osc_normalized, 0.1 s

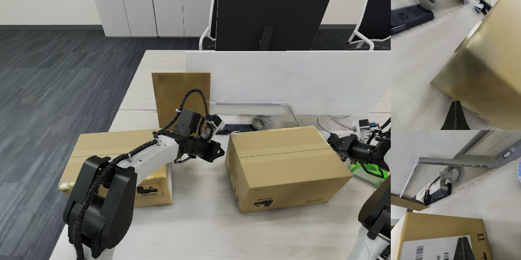R 514 -455 124, 73 52 -44, 2 -66 -75, 0. L 463 -71 122, 29 -74 -60, -68 -60 42, 0. Camera 4 -4 693, 71 3 -71, 3 -100 -1

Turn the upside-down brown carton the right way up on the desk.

[0.000, 0.000, 0.000, 0.000, 0.000, 0.000, 1.00, 0.000, 0.000, 0.000, 0.000, 0.000, 0.000, 1.00]
